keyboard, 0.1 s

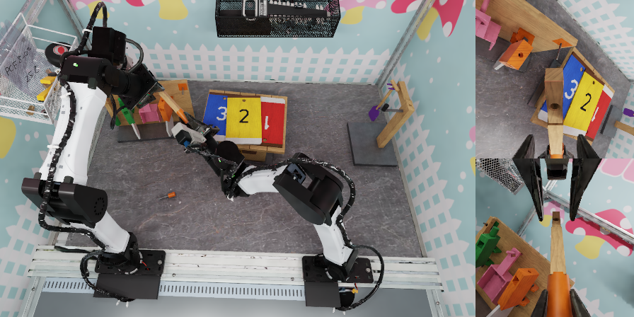R -150 664 500, -62 -25 75, 72 -57 40, 19. L -221 600 538, 34 79 50, 72 -56 40, 35. Camera 922, 0 87 48, 100 0 0

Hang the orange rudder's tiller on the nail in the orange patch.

R> x19 L> d2 f5 w2 x1
